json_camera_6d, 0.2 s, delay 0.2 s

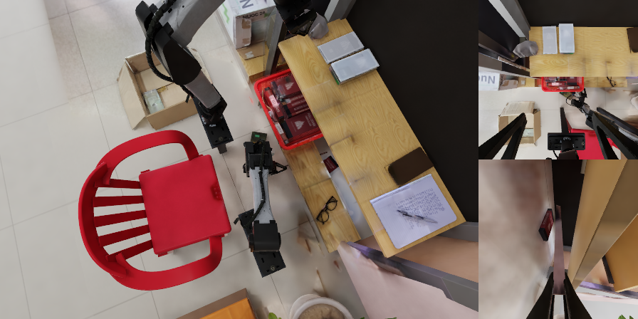R 231 47 1135, 98 -1 20, 19 -25 -95, 12. L 143 -357 551, 44 1 90, 38 90 -20, 93. Camera 1232, 0 -20 -98
{"right": {"position": [0.231, 0.047, 1.135], "rotation": [-0.063, -0.968, 0.242, 0.192, -0.250, -0.949], "gripper": 0.012}, "left": {"position": [0.143, -0.357, 0.551], "rotation": [0.813, -0.428, -0.395, 0.379, 0.904, -0.200], "gripper": 0.093}}

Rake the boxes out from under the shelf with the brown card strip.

{"right": {"position": [0.270, 0.055, 1.141], "rotation": [0.035, -0.945, 0.324, 0.167, -0.315, -0.934], "gripper": 0.000}, "left": {"position": [0.143, -0.357, 0.551], "rotation": [0.812, -0.428, -0.396, 0.378, 0.904, -0.201], "gripper": 0.093}}
